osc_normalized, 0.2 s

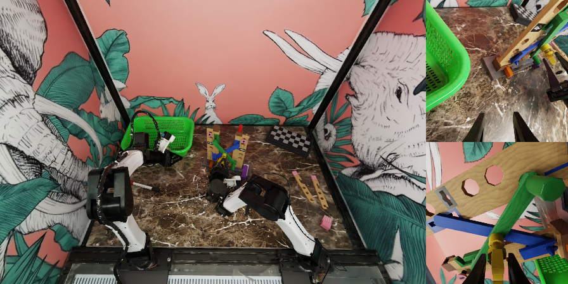R 385 6 132, 96 -26 5, 15 40 -91, 24. L 398 216 142, 38 -76 -53, -63 -63 45, 32. Camera -122 54 879, 64 0 -77, 1 -100 1

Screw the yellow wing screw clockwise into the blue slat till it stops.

[0.005, 0.000, 0.003, 0.000, -0.002, 0.005, -0.09, 0.000, 0.000, 0.000, 0.000, 0.000, 0.000, 0.31]
